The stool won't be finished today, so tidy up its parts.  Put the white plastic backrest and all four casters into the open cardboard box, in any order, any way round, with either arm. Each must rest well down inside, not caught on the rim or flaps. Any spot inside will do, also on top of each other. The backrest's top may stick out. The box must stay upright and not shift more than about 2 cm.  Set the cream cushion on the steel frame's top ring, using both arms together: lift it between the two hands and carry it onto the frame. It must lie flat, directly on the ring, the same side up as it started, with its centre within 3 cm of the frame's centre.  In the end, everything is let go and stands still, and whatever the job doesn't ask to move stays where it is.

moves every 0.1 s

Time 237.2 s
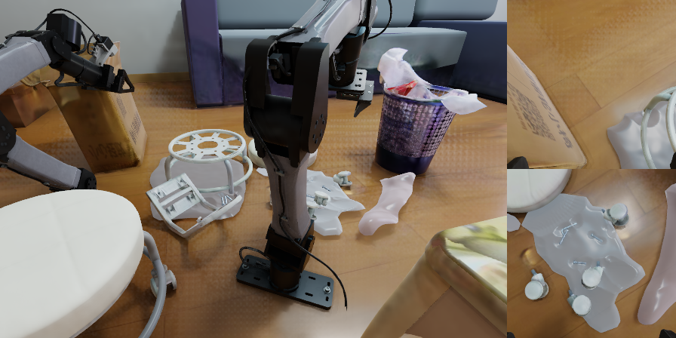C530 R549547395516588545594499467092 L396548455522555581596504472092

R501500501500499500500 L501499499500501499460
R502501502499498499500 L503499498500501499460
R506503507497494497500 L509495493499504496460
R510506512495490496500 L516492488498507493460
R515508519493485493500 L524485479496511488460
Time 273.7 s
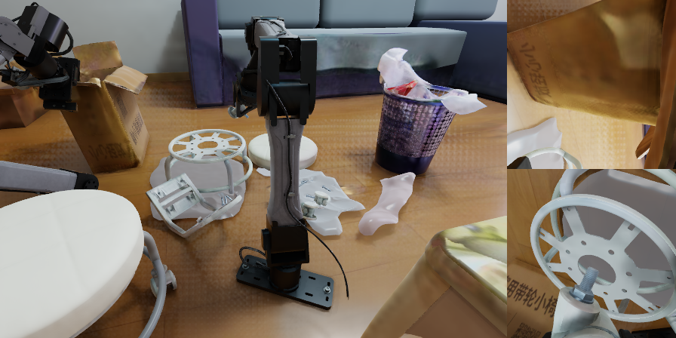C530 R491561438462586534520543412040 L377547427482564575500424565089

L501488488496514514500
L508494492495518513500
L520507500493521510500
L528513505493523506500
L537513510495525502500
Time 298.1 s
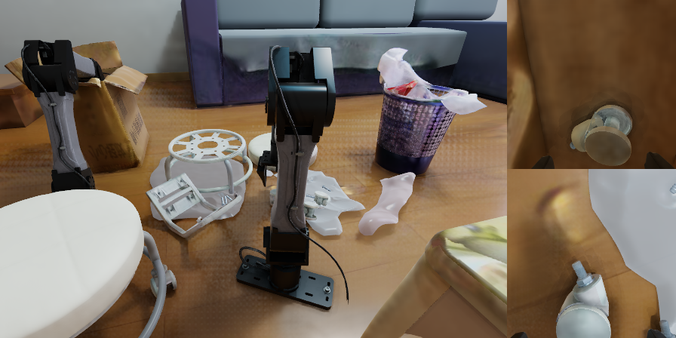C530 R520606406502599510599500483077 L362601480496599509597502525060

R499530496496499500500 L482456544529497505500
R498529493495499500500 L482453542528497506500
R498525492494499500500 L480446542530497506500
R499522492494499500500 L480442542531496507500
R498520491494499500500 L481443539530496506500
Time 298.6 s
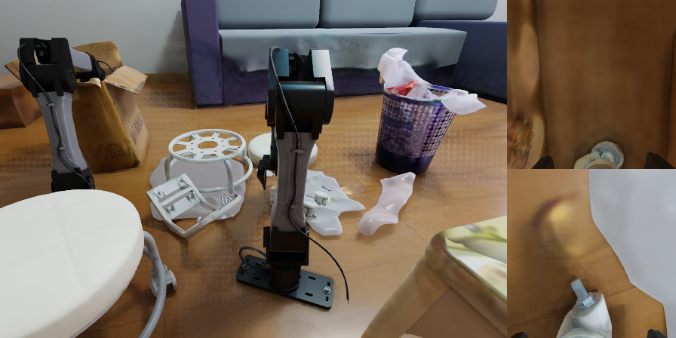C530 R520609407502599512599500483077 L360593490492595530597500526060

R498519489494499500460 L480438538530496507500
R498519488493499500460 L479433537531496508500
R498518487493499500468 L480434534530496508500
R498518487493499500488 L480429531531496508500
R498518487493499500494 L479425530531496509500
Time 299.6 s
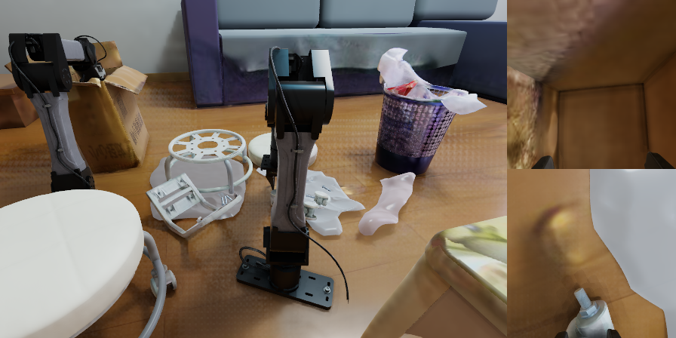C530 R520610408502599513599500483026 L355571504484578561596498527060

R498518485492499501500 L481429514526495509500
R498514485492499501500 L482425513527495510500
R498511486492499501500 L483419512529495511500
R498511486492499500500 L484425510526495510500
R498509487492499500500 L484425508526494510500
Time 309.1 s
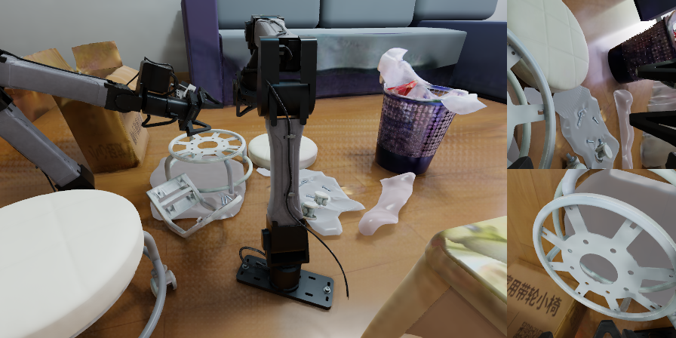C530 R491560438462586534520544412055 L471566434580540545554420476086

R509510493501494494531 L500485503504499494500
R515513490502490490511 L499485503504499494500
R522513486504485486506 L499485503504499494500
R527510482506482483500 L499486503503499494500
R533509478507480481500 L499487502503499494500
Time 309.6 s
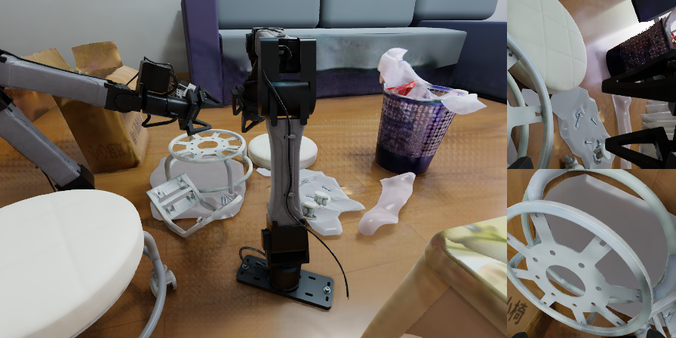C530 R493570434466591525538538415076 L472565434580539545553419475086

R535505476508479480500 L499487501503499495500
R535503476508478480500 L500488501503499495500
R534504475507477480500 L499488502503499495500
R534507474505477480500 L498488503503499495500
R534508472504476480500 L498488502503499495500
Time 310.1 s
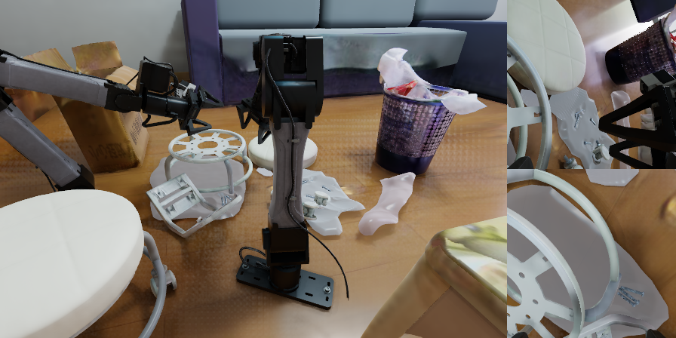C530 R502576425477595520565530431076 L472565434580538545553419475086

R534508472503476481500 L499488501503499495500
R533507471503475482500 L499489501503499495500
R533507471502475482500 L499488502503499495500
R532507470501474483500 L498489502503499495500
R531507470500474483500 L498489502503499495500
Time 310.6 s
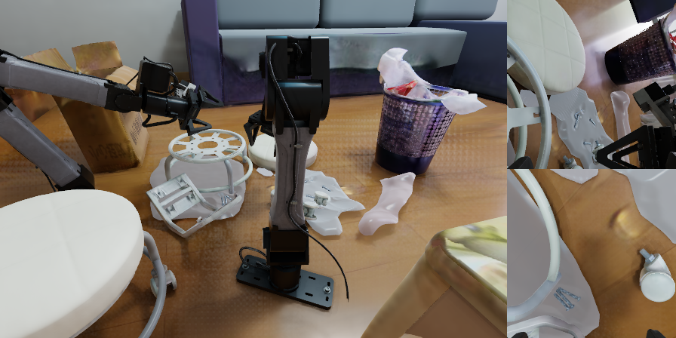C530 R511582416488598513587517453076 L472565434580538545553419475086

R530507469499474484500 L499489502503499495500
R528509469498475485500 L499489502503499496500
R527510471498476486500 L499489501503499496500
R523515478499482489500 L499489502503499496500
R519517486501487491500 L498489502503499496500
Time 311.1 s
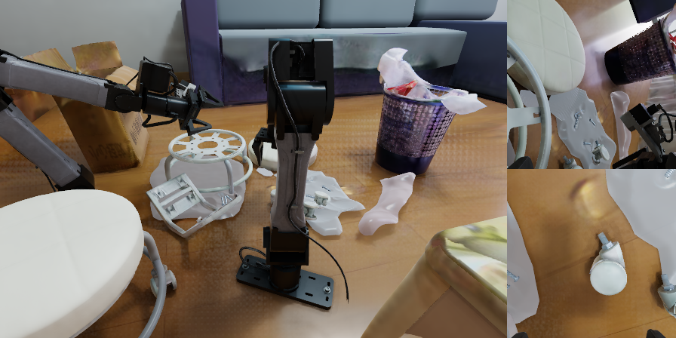C530 R516590405496600503597504478076 L472565434581538545553419475086

R515516495503492493500 L498489502503499496500
R512508501505495494500 L498489502503499496500
R511504505507497495500 L499489502503499496500
R511503506507499495500 L498489502503499496500
R510504504506499495500 L498489502503499496500
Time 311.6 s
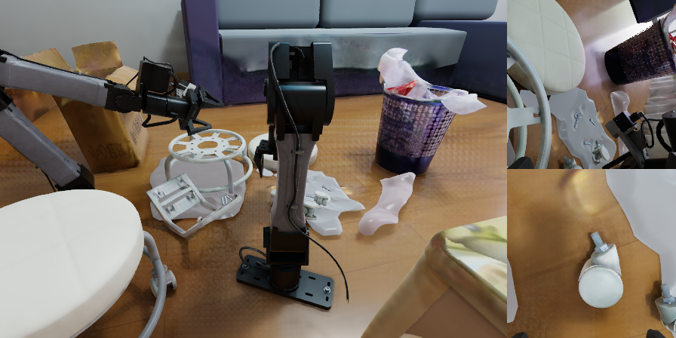C530 R517597403498600502599503484076 L472565434581538545553419475086

R510503504506500496500 L498489502503499496500
R510502504506500496500 L499489501503499496500
R510502504505500496500 L499489501503499496500
R510499504505500496500 L499489501503499496500
R509498504505500496500 L498490502502499496500
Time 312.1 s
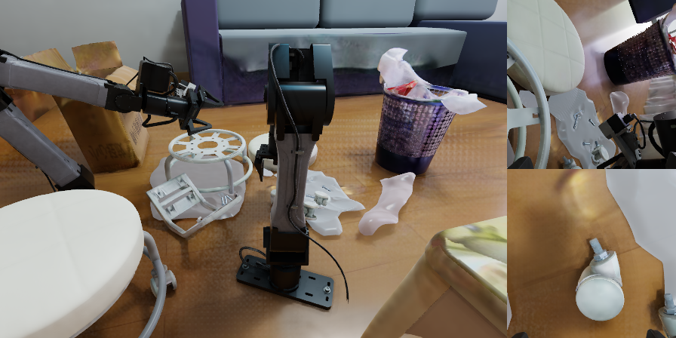C530 R517600404498600503599502485076 L472565434581538546552419475086

R509499503505501496500 L498490502502499496500
R509498502504501496500 L498490502502499496500
R509497502504501496500 L499490501502499496500
R509495503504501496500 L499490501502499496500
R509495502504501496500 L499490501502499496500
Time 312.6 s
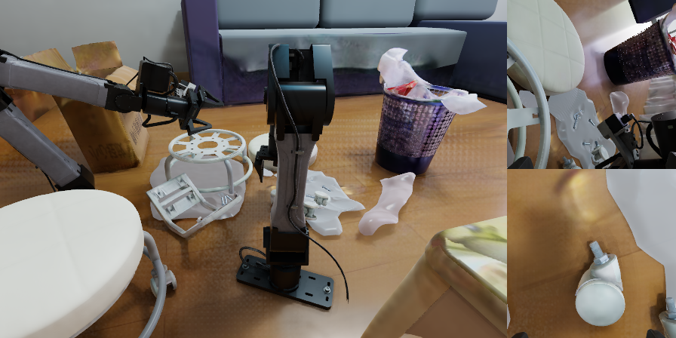C530 R517601404498600503599503485076 L472565434581538546552419475086

R509495502504501496500 L498490502502499496500
R509495502504501496500 L498490502502499496500
R509495501504501496500 L499491501502499497500
R509495501503501496500 L499494500502499497500
R509495501503501496500 L499495501
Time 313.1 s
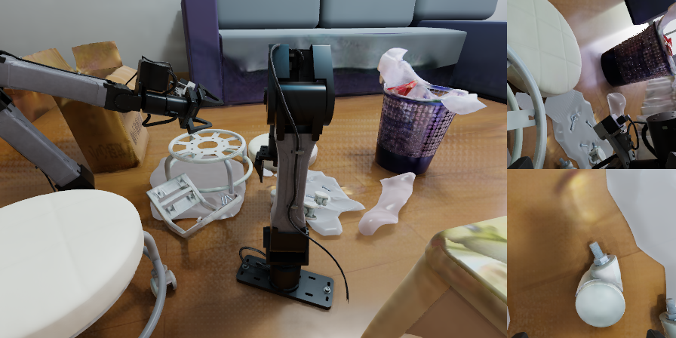C530 R517601404498600504599503485076 L472564434581536546551418474086

R509494501504501496500 L498495501
R509494501504501496500 L498494501
R509494501503501496500 L499494501
R509494502504501496500 L499495501
R509494502504501496500 L499495501
R509494502504501496500 L499495501
R509494502504501496500 L498495501
R509494501504501496500 L498495501
R508494501503501497500 L498495501
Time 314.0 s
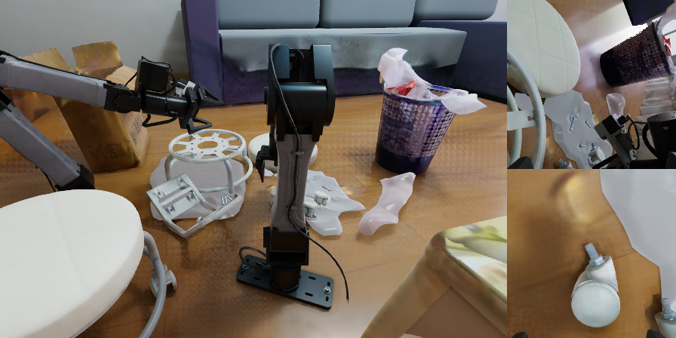C530 R518601404499600505599501484076 L472564434581536546551418474086

R506496501502500498500 L499495501
R504497501 L499495501
R503498501 L499496501
R503498501 L499497501
R503498501 L498497501
R503498501 L498497501
R503498501 L499497501
R503498501 L499497501
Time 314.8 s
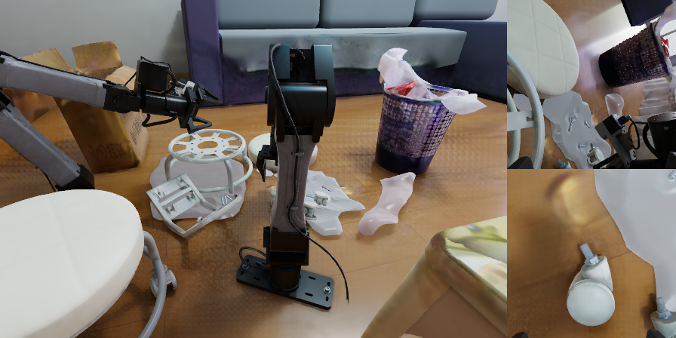C530 R519600404501600505599500484076 L472563434582535546550418473086

R502498501 L499497501
R501498501 L499497502
R500498501 L499497501
L499497501
L499497501
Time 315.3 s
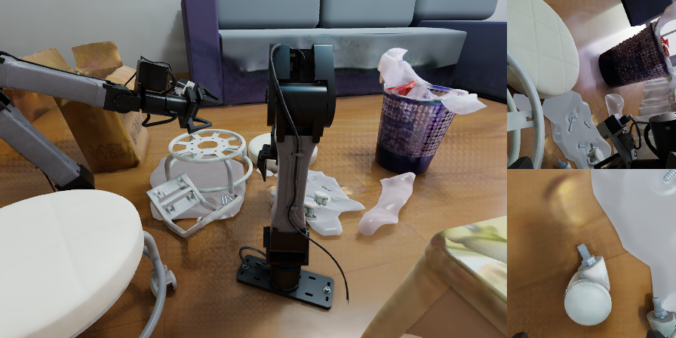C530 R520600404501600506599500484076 L472563434582535546550418473086

L499497502
L499497501
R500502500 L499497501
R500505500 L499497501
R500515500 L499497501
R500524499 L499497501
R500521499 L499497501
R500521502 L499498501
R500521503 L499497501
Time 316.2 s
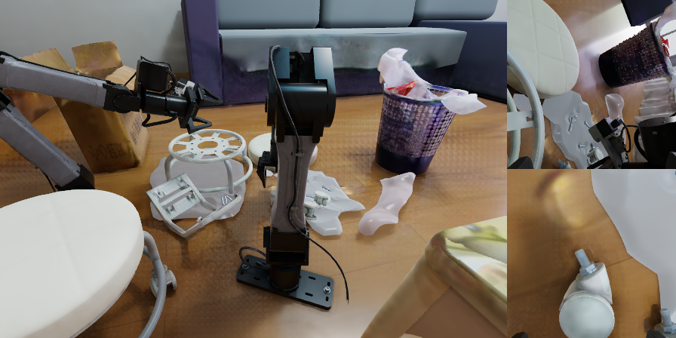C530 R520605403501600507599500484076 L472563434582535546550418473086

R500523502 L499497501
R500523501 L499497501
R500521501 L499497501
R501520501 L499497501
R500519500 L499498502
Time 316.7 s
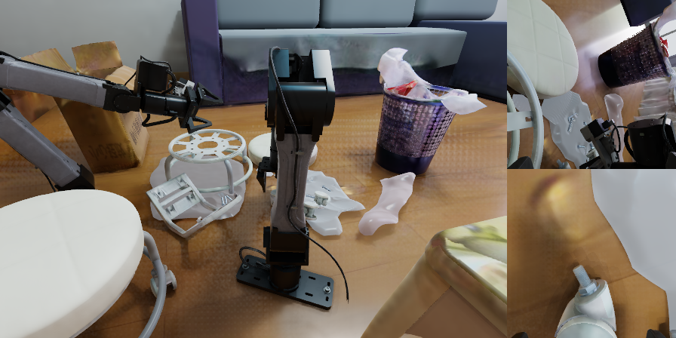C530 R520610404501600509599500484076 L472563434582534546550417473086

R500520499 L499499501
R500518498497500500500
R500517497497500500500
R500515497497500500500
R500513497496500500460
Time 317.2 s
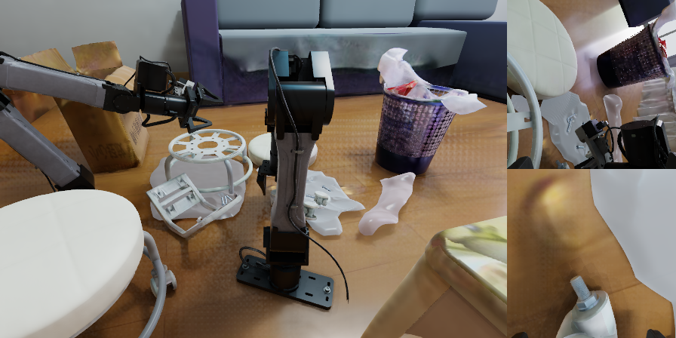C530 R520613405502600510599500484066 L472563434582534546549417473086

R500512497496500500460
R500511496496500500469
R500510496496500500486
R500510496496500500486
R500510496496500500486
R500510497496500500490
R500510496496500500490
R500510496496500500490
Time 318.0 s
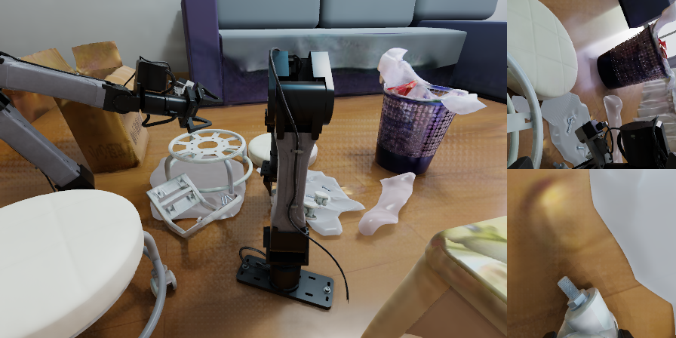C530 R520613405502600509599500484040 L472563434582534547549417473086

R500510497496500500490
R500510496496500500490
R500510497496500500490
R500510497496500500490
R500510496496500500490
R500510496496500500490
R500510497496500500490
R500510497496500500490
R500510496496500500490
R500505497496500500490
R500501498496500500490
R500483499496500500490
R500465501497500500490
R498450503498503501490
R497444501499505502490
R492451503499511505490
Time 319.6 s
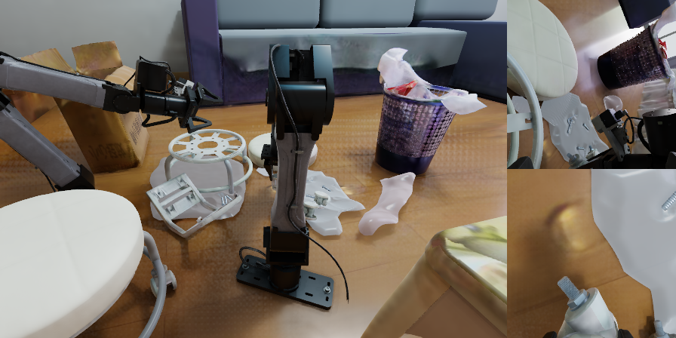C530 R520602409502599511599500484040 L472563434582534547549417473086

R488458507500517507490
R484467513501522511490
R482473517501525513490
R478477520501526515490
R476479523500527516490
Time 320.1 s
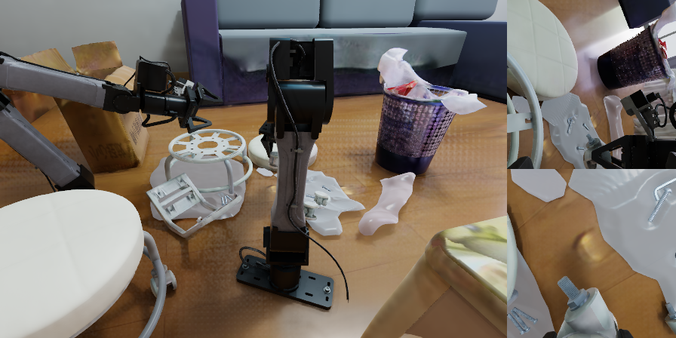C530 R519587416498598519591510459040 L472563434582534547549417473086

R475478523500527517490
R475476524501527518490
R474476523500527519490
R473476523499526520490
R473476523499526521490
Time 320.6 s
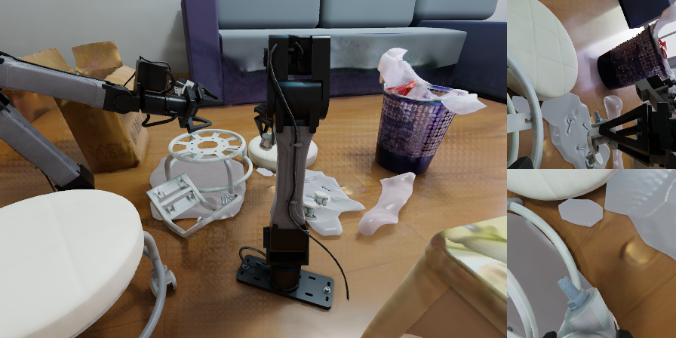C530 R513577426488596527571527435040 L472563434582534547549417473086

R473476522498525521490
R473476521497525521490
R472475521497524522490
R471475520496524523490
R471475518495523523490
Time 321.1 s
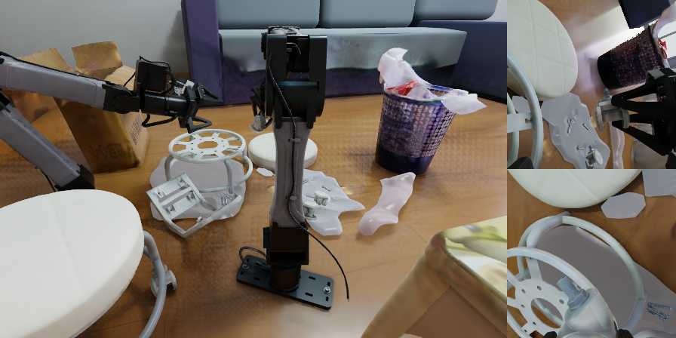C530 R507568434478591534542541419040 L472563434582534547549417473086

R468476516495521523490
R466478513494518522490
R466486506494511518490
R468492502495505513490
R472498498495501510490
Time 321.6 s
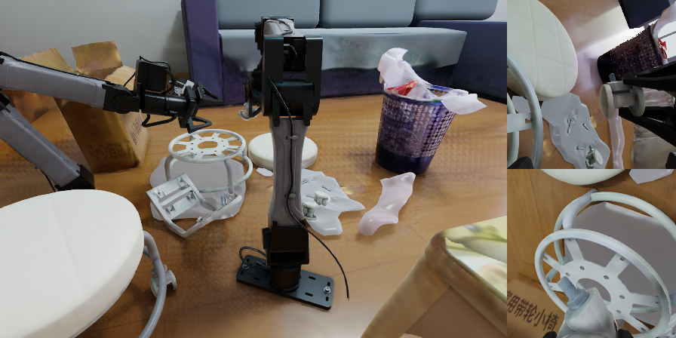C530 R499561438469587538521545413040 L472563434582534547549417473086

R475499499496500508490
R479498500497499507490
R480498500497499506490
R483498501497499506490
R482498500497498505490
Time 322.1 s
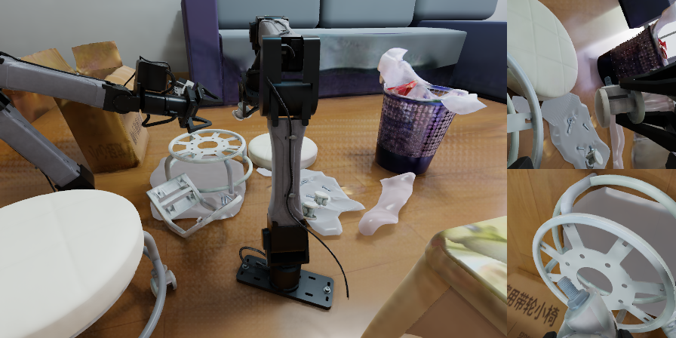C530 R495561437467587536520544413040 L472563434582534547549417473086

R482499500498498505490
R483499500498498505490
R485500500498498505490
R488500501498499504490
R489500501498499504490
R489500501498499504490
R489500501498499504490
R489500501498499504490
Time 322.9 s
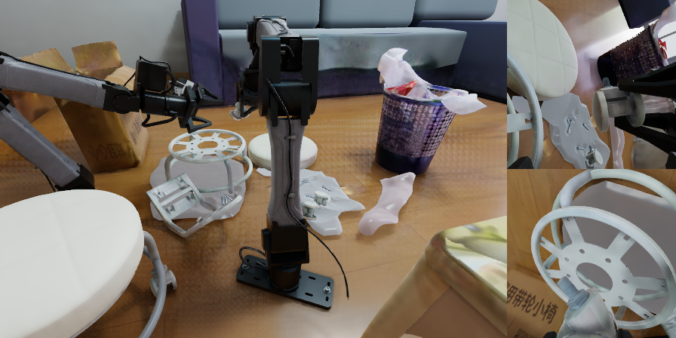C530 R493561437466587535521544413040 L472563434582534547549417473086

R489500501498499504490
R490499501498499504490
R494499500499500503490
R497499500
hold
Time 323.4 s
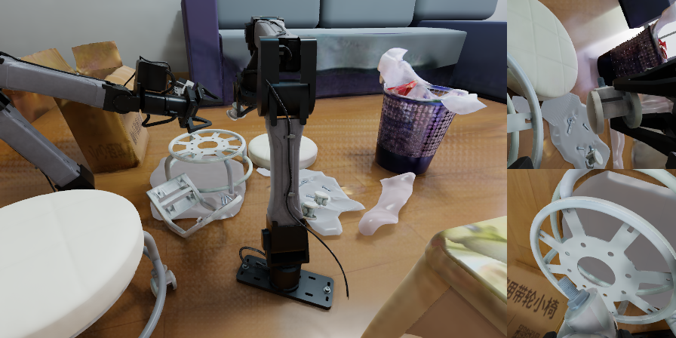C530 R491561438463587534521543412040 L472563434582534547549417473086

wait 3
R497499499
R496499499500499501490
R490498497500497500490
R485498495500495500490
R479497493500494500490
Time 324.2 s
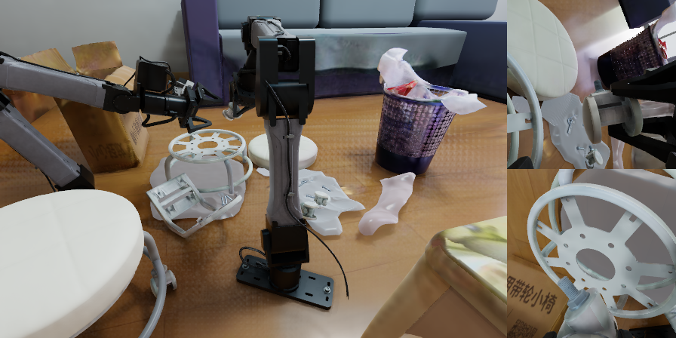C530 R488561437462586533522543413040 L472563434582534547549417473086

R479497492500494500490
R485498494500495500490
R488499495500496500490
R491499496500497500490
R490499496500497500490
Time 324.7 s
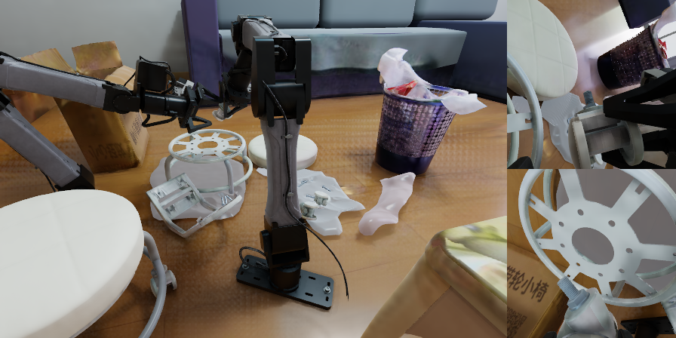C530 R481560435459586530528543415040 L472563434582534547549417473086

R491499496
R492499497500497500490
R493499497
R493499497500497500490
R495499497
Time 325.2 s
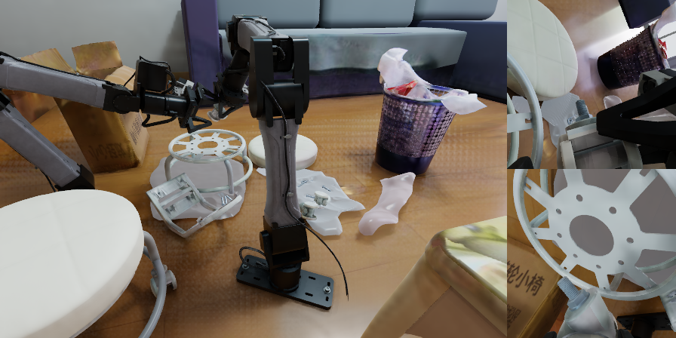C530 R477560434458586529531543415040 L472563434582534547549417473086

R496499498
R498500499
hold
hold
L500500500500500500460
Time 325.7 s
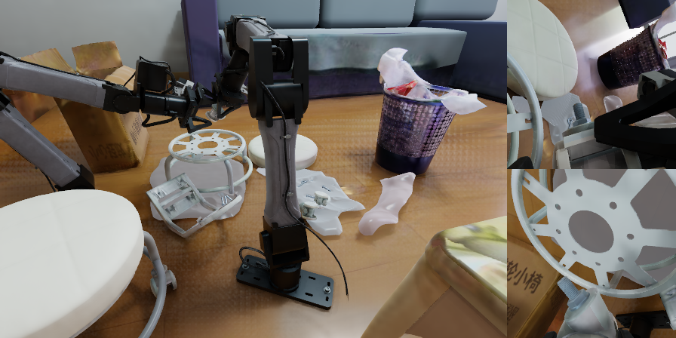C530 R476560433458586528532543416040 L472563434582534547549417473087

L500499500500500500460
L500499500500500500467
L501497500500501500485
L501497499500501500486
L502497499500501499487
L502497499500501499487
L502497499
L502497499
L502497499
L501497500
L501497500
L502497499
L502497499
L502497499
L501497500
L501497500
L501497500
L502497499
L502497498
L502497499
L501497499
L501497500
L502497499
L502497499
L502497499
L501497500
L501497500
L501497500
L501497499
L502497499
L502497499
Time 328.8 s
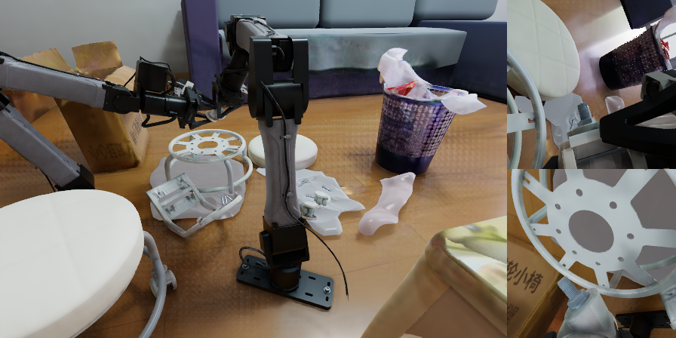C530 R476560433457586528532543416040 L471563435581534547550418474048

R500500500500500499540 L501497500
R500500500500500499540 L501497500
R500500500500500499540 L501497499
R500501500500500499515 L502497499
R501502500500500499507 L502497499
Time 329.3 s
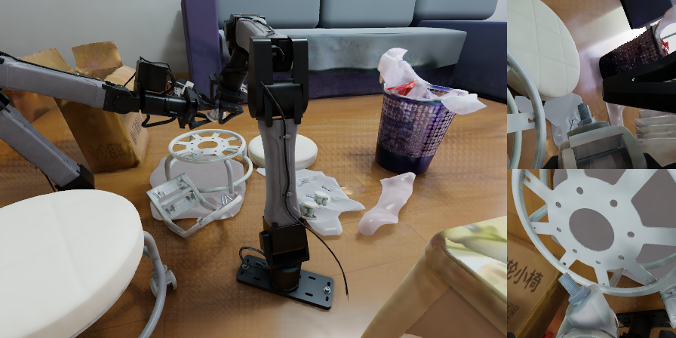C530 R476560433457586528532543416091 L471563435581534547550418474048

R501502501 L501497499
L501497499
L501497500
L501497499
L502497499
R504501502 L502497499
R507502504 L501497500
R519504511 L500496499
R530505517 L499495498
R541507520 L495491496
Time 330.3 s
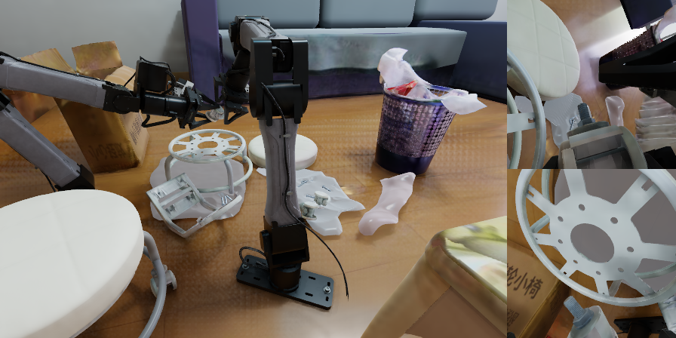C530 R482561437459587529533543416091 L471563435581534547550417474048

R543508518 L490487494
R533506511 L489488493
R532507504500496499500 L486488500501499502490
R534508499500496497500 L484489507501497504490
R536509496500497496500 L483488511502495505490
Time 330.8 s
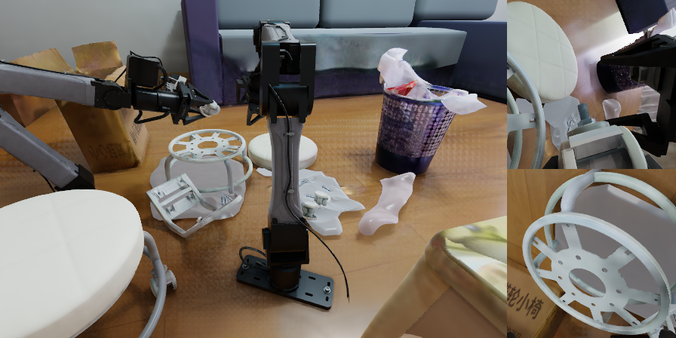C530 R497564441462588529534543416091 L466559435580533550550417474048

R539513491500497494500 L482481519505494505490
R540517485499497491500 L481478527507492505490
R542518480499496489500 L478478535509490506490
R531505484502497491500 L485485525507493506490
R531498483504497491500 L485488526507492508490
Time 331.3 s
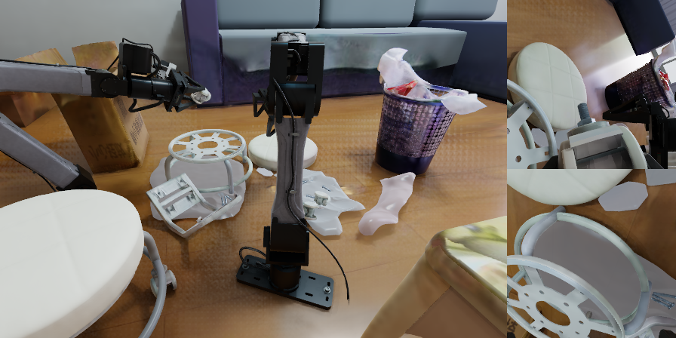C530 R511572438469592524540536416091 L460552444574531560554420474048

R533498481504497490500 L483489530506491509490
R539503477502497489500 L477487539507488510490
R534502482502498490500 L481490531506490508490
R533503480502497490485 L480491529506490509490
R532505477502496489485 L478491530505490510490
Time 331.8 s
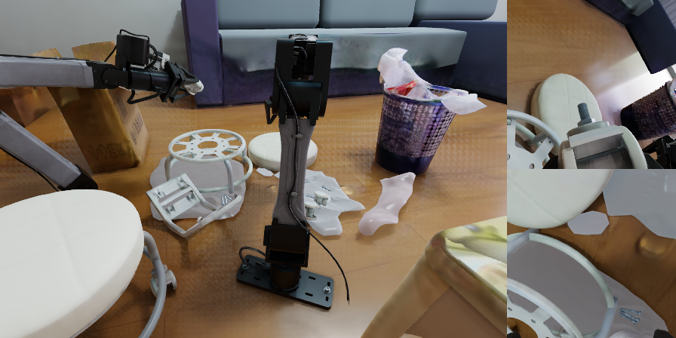C530 R521575432476595522546531417085 L453548454566530569561425475048

R537506472501497488492 L473487537506488511490
R531502479502498490500 L478489530505490509490
R531502479502497490500 L477490527505490510490
R531505476501496490500 L474492528504490511490
R535508470499496489500 L468489534505488512490
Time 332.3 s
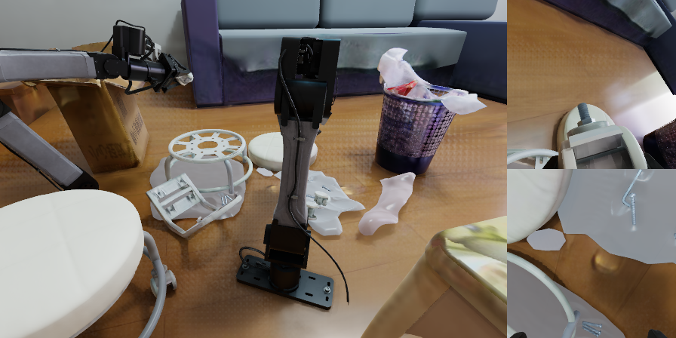C530 R531579424484597517552523418077 L444543465553530579570431479048

R528503476500497490500 L474491527504490510490
R526503475500496490500 L474492524503490510490
R526505471499495490500 L471492525503490511490
R530508465498495490500 L464489530503488512490
R526505472499497491500 L471491524502490510490
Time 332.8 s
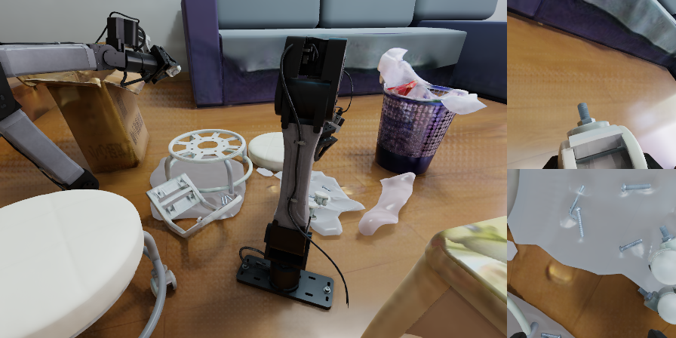C530 R542584412493599511558513420077 L431537477538529588578440486048

R523506473498496491500 L471492521502490510490
R521508472498495491500 L469493521501490511490
R523512466496495491500 L461491525501488512490
R519508472498497492500 L469493521501490511490
R515510480499497493500 L469494518500490511490
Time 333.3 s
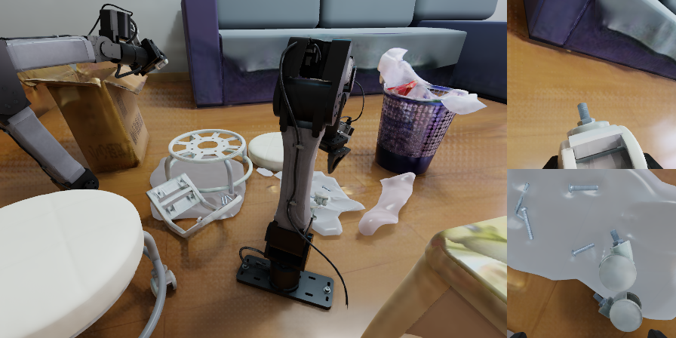C530 R548589403499600505563504422077 L420533484524528593585447494048

R511514485500498494500 L466495518499490511490
R511520485500498495500 L458493521500488512490
R510515488501499496500 L466494517500490510490
R508513493502500496500 L467496514499491511490
R507513497503501495500 L464495514498490512490
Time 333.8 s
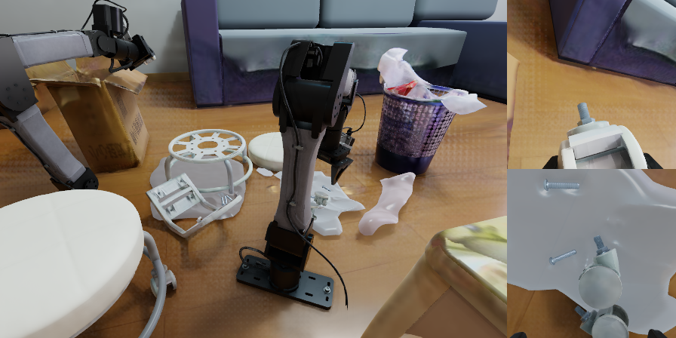C530 R550596400501600502565501424077 L407530490510528596589455504048

R505517496503501496500 L455493517498488512490
R504513495503501496500 L465495513497490510490
R504508497503501497500 L465498511496491511490
R505503498503501497500 L463500510495491511490
R505502497503502497500 L454499512495489512490
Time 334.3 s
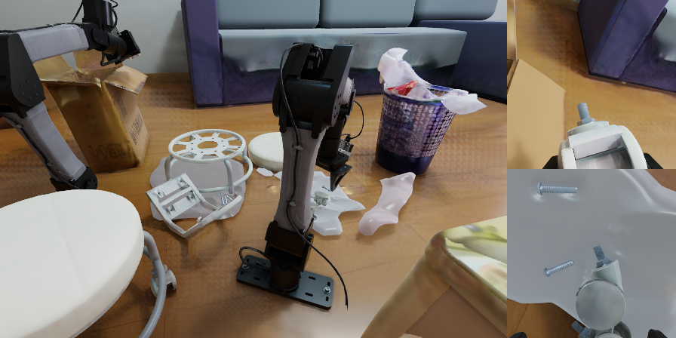C530 R550601400502600504566502425077 L392527495495528596592464515048

R503502495502502497500 L463500510495491510490
R503502493501502498500 L464502508494491510490
R503500494501502498500 L462504507493491511490
R503499494501502498500 L453504508493489512490
R503499494501502498500 L463505506493491510490
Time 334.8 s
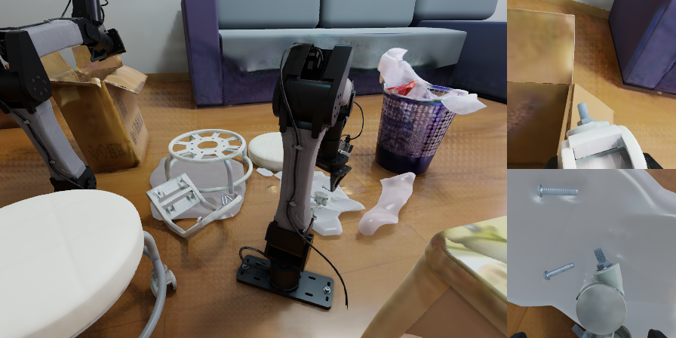C530 R550601400502600504566502425077 L377526498480530593592474528048

R503499494501502498500 L464508505491492509490
R503499494501502498500 L462512505489493509490
R503499494501502498500 L454514505488491510490
R503499494 L466514504490494508490
R502498496 L471521503487496507490
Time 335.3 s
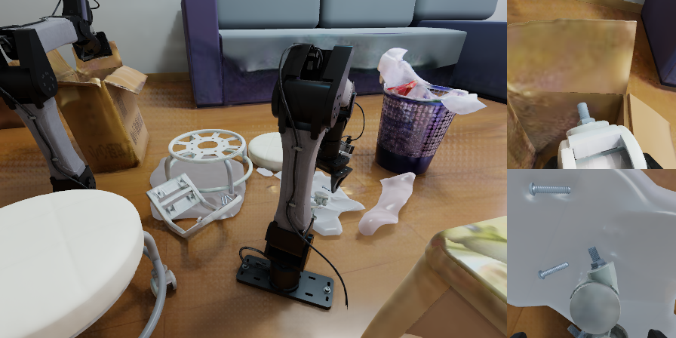C530 R551601399503600504565501424077 L363529499469536588591485539048

R501498498 L471526503485496506490
L465530503483496506490
L469540503481498504490
L477547502479501502490
L485545502480502501490
